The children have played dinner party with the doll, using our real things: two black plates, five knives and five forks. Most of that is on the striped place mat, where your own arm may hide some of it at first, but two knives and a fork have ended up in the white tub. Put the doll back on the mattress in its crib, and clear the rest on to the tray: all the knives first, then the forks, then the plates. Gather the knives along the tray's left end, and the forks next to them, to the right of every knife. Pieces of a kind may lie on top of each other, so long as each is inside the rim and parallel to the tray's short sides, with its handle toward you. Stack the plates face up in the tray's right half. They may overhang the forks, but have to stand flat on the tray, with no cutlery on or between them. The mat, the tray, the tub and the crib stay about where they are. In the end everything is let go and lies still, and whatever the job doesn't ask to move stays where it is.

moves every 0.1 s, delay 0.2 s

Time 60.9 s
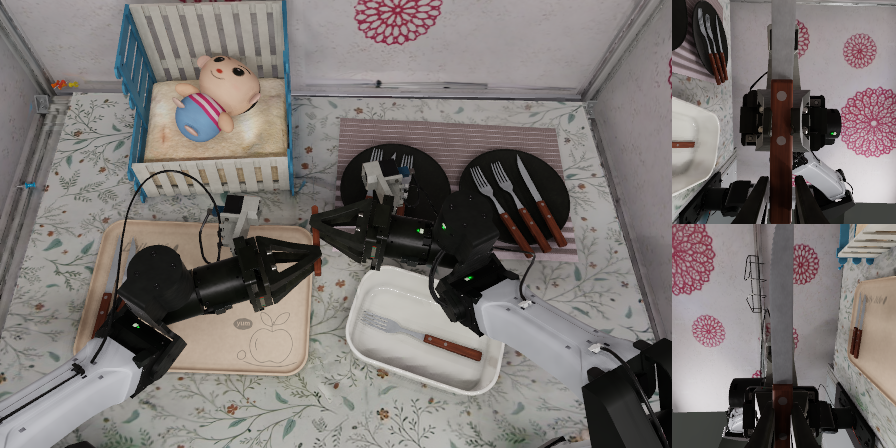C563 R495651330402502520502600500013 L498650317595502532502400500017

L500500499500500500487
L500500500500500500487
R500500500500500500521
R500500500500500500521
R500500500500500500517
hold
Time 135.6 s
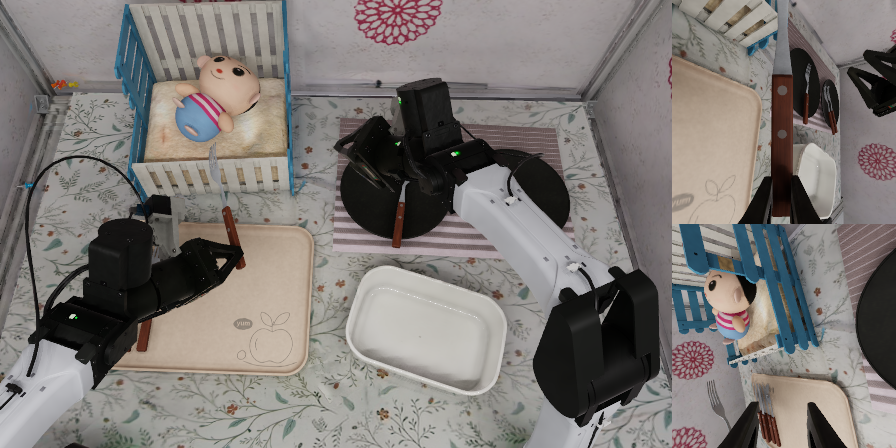C563 R509669369443567548566572478036 L467673327559556558566425505014

R539532490485497468500 L460522480493503530490
R540530486485496468500 L460521476492504529490
R541528481484495469505 L459518473491506529490
R542526478483493469505 L459517471490507528490
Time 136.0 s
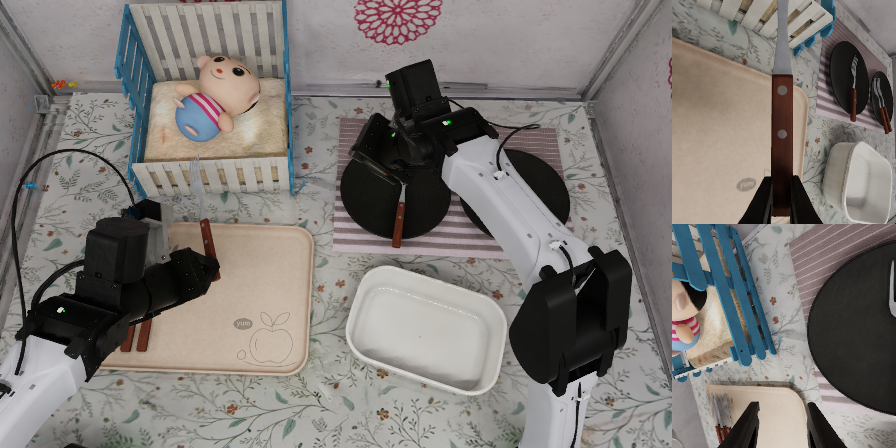C563 R516675371462583541583550474036 L457679325542572555584446507014

R543523476482492469500 L459514468488508528490
R544520474482492470500 L460513466487509527490
R541524473483493473500 L460511463486510527490
R538528473484494475500 L461510462486510526490
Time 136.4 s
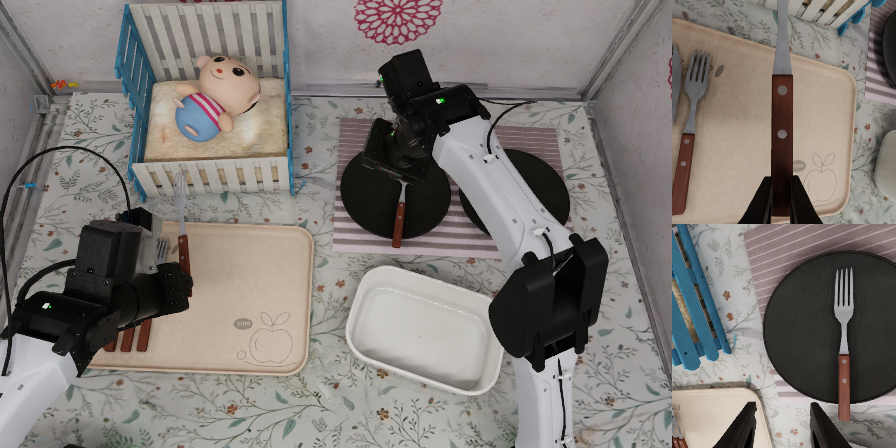C563 R524679370482594530594526477040 L446683319525585547595469505014

R529534479487496482500 L465514464486509523490
R521539485491498487500 L469518467487508520490
R516542488493500491500 L477527475490506514490
R512540492496501494500 L484535480492503509490
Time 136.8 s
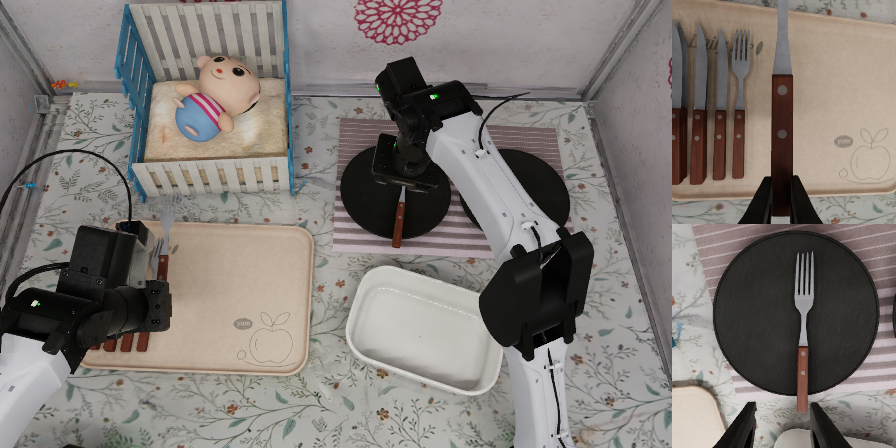C563 R531686365497598519598506482040 L437686312509592537600491498014

R509531498499501496500 L489541483493502506490
R508527500500501497500 L492538488496501504490
R508523500501501497500 L494534493498500502490
R508521498500501497500 L495530495
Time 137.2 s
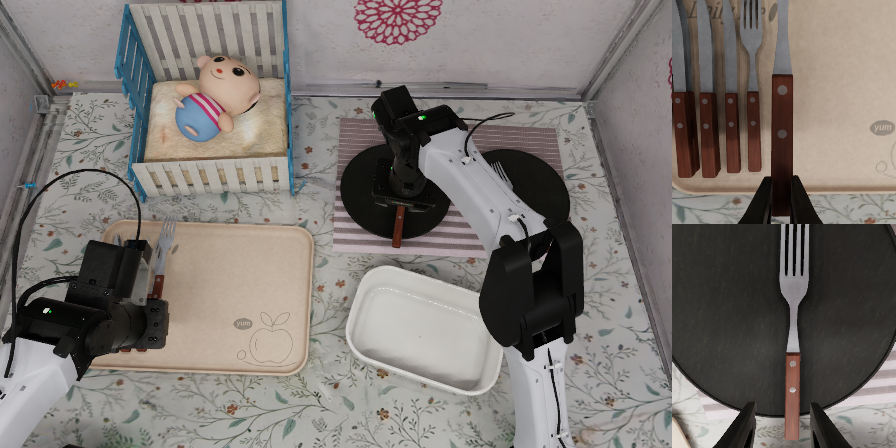C563 R533699363501599514598501483040 L434695308502595532600499495014

R508517497499501496500 L496523496
R508512497499501496500 L496520496
R508512496499502496500 L496518494
R509515493497502496500 L495518492497500502490
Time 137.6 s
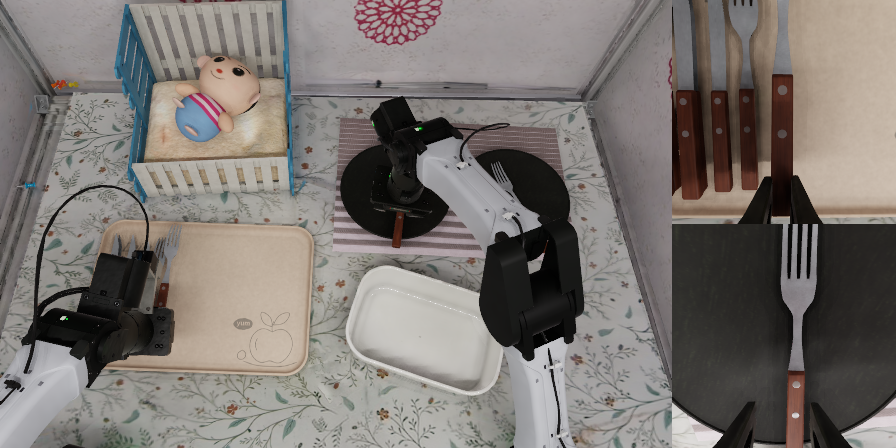C563 R533704364500599516599502483040 L434703308502595532600500495014

R510515492497502496500 L495517490496500502490
R509511493497502496500 L495516490496500502490
R510510492496502496500 L495516490496500502490
R510507492496502496500 L495518488496500502490
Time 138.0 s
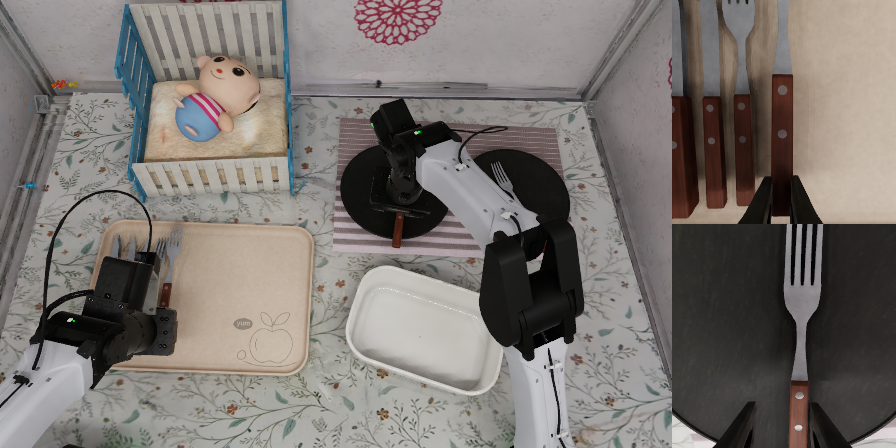C563 R532706365500598517599503483040 L434706309502594534600499495014

R510507492496502496500 L495516488496500502490
R510508491496502496500 L495513488495500502490
R510508491496502496500 L495509489495500502490
R509507491496501496500 L495508489495500502490
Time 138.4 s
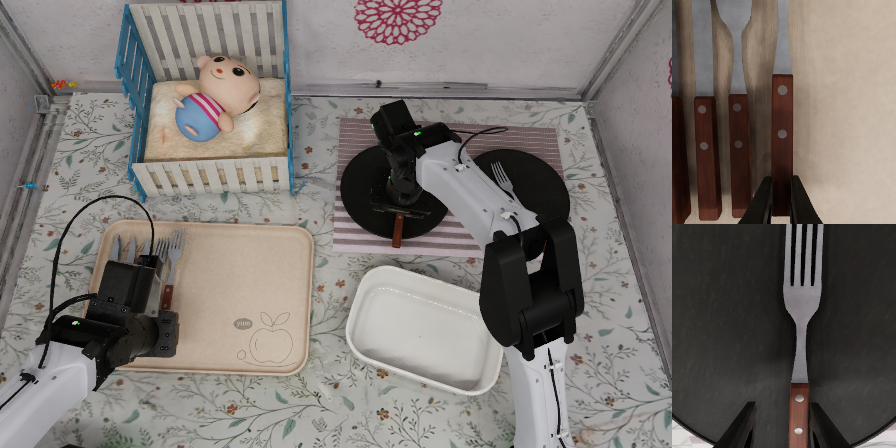C563 R532706365500598518598503483040 L434708309502594534600499495014

R507505493497501496500 L495507489496500502490
R504503495498501498500 L495507489496500502490
R502503496 L495507489496500502490
R501502497 L496506490496500501490
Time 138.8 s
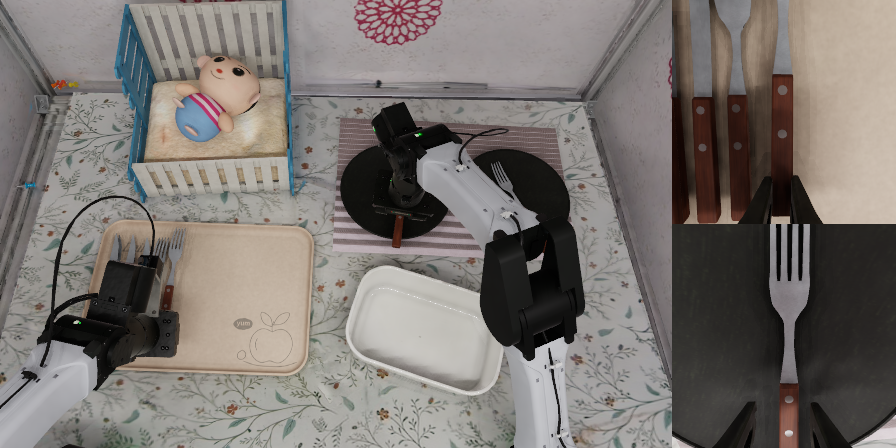C563 R534707364503599516598500482040 L433709309502594533600500495014

L497503493
L498502495
L499501497
hold
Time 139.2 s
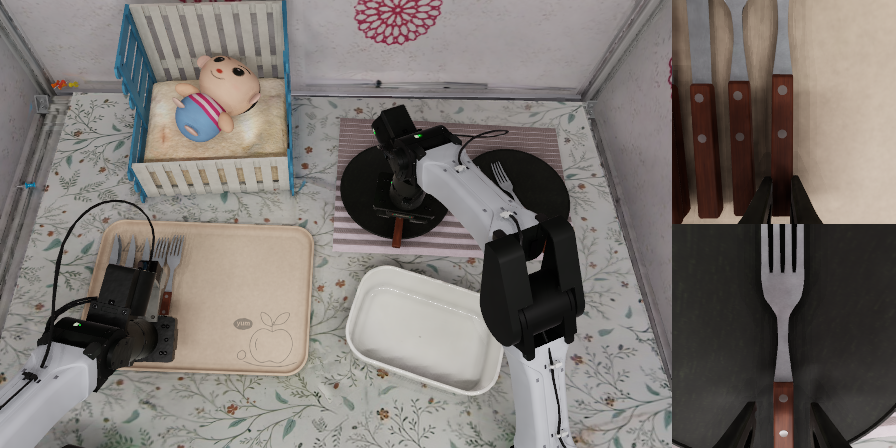C563 R535708363504599515598499482040 L432710307501595531600501494014

hold
hold
hold
R499500501500500500460 L501499501501500500514
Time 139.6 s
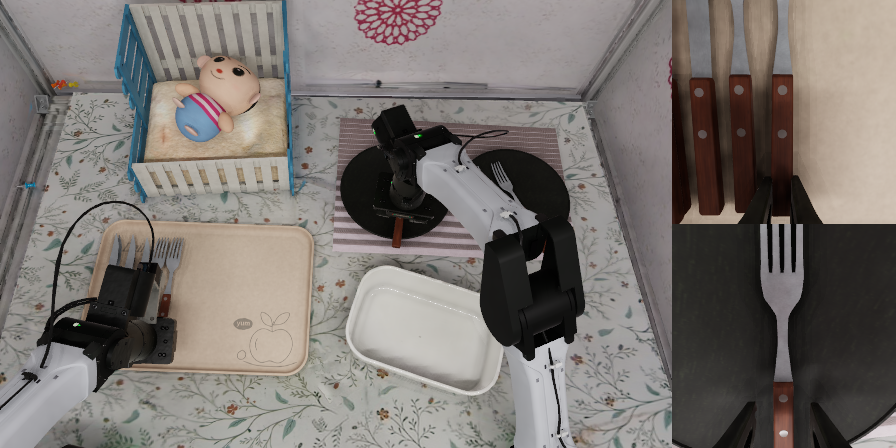C563 R535708363504599515598499482040 L432711306501595530600501494014

R499500501500500500460 L501499501501500500508
R499500501500500500481 L501499501501500500506
R499500501500500500488
R499500501500500500488
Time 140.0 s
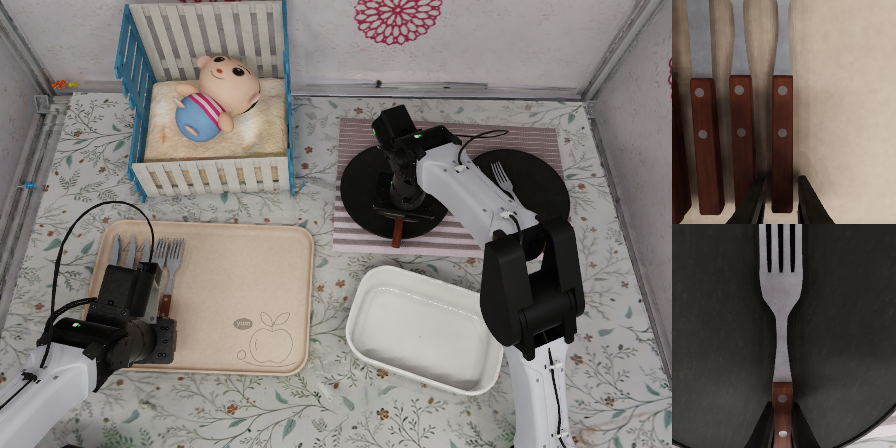C563 R535708363504599515598499482013 L432711306501595530600501495023

R499500501500500500488
hold
R499484501 L500485501
R499469501 L500470501
R493454503503501505490 L504451504502498497500
R487447504505503509490 L508439509503497494500
